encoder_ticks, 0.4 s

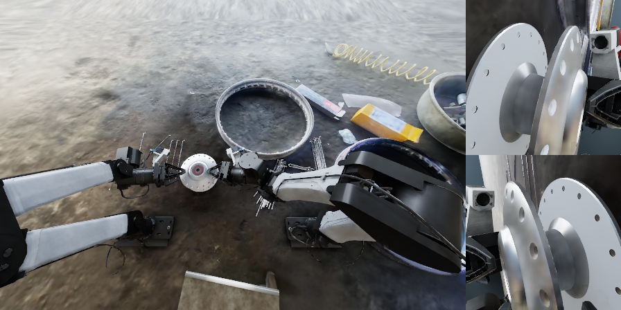R joints 53 103 30 48 -24 80, 194 66 63, 17 91 -38, -8 -37 -92, 47. L joints 12 83 24 -33 69 1, 190 189 66, 18 -91 -36, 8 -35 93, 46. Camera 50 -9 562, 41 0 -91, 1 -100 0
2655,3214,2393,2590,1780,2956,47,2182,2989,2317,1678,2834,2054,46

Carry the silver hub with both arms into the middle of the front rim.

2651,3215,2393,2589,1774,2956,0,2183,2993,2321,1672,2832,2061,0
